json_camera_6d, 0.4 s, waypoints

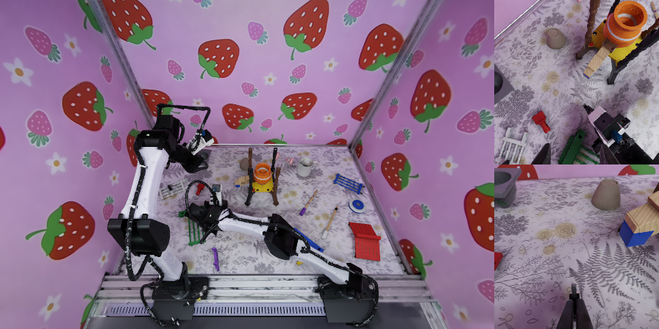R -123 156 934, 13 -40 91, 99 10 -10, 3. L -169 -5 759, 45 24 86, 64 59 -50, 39. Camera 882, -1 -64 -77
{"right": {"position": [-0.123, 0.156, 0.934], "rotation": [0.045, -0.910, -0.412, 0.990, 0.095, -0.103], "gripper": 0.003}, "left": {"position": [-0.169, -0.005, 0.759], "rotation": [0.626, -0.773, -0.106, 0.640, 0.587, -0.496], "gripper": 0.039}}

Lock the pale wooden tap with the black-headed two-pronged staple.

{"right": {"position": [-0.095, 0.108, 0.845], "rotation": [0.161, -0.987, -0.020, 0.982, 0.158, 0.108], "gripper": 0.000}, "left": {"position": [-0.169, -0.005, 0.759], "rotation": [0.626, -0.773, -0.106, 0.640, 0.587, -0.496], "gripper": 0.040}}
